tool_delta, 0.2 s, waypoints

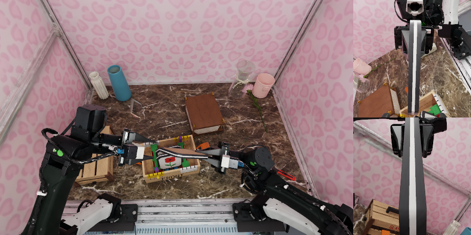R 61 609 262, -96 -26 3, 17 -51 85, 12. L -87 539 248, 92 38 5, -17 50 -85, 43. Camera 940, -2 83 55, 100 2 0

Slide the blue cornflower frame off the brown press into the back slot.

R496502500499498501488 L502500498501500501501
